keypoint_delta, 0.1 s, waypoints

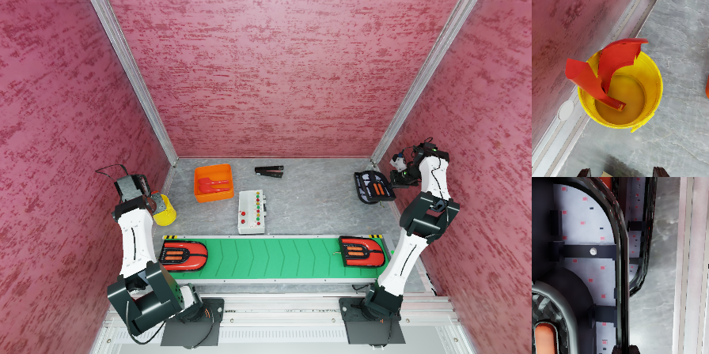R 561 749 573, -9 96 26, 100 9 0, 3. L -415 687 425, -31 79 53, 86 0 51, 36. Camera 892, 1 77 64, 100 -1 0

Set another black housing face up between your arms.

R501507503503500500494500500 L501501500493499498501499502
